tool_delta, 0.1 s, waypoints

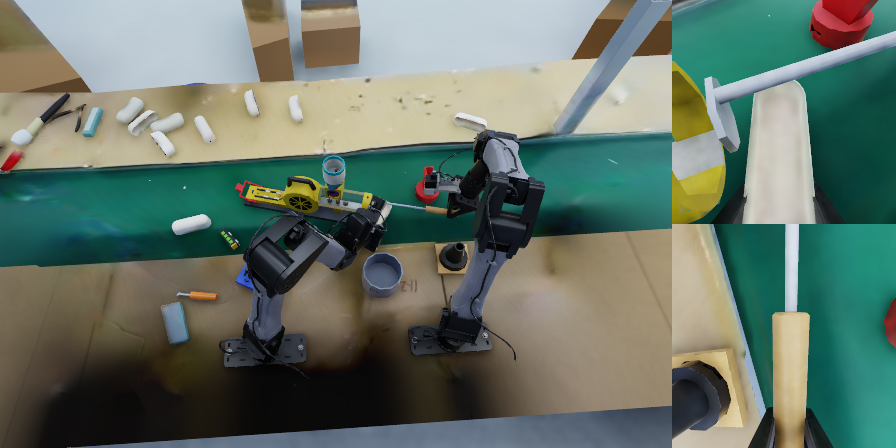R 301 911 537, -29 95 -15, 18 21 96, 18. L 94 968 530, 44 60 67, 84 0 -54, 35. Camera 982, -2 88 48, 100 2 0

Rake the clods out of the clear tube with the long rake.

R499497499500500501482 L500501500501500500465
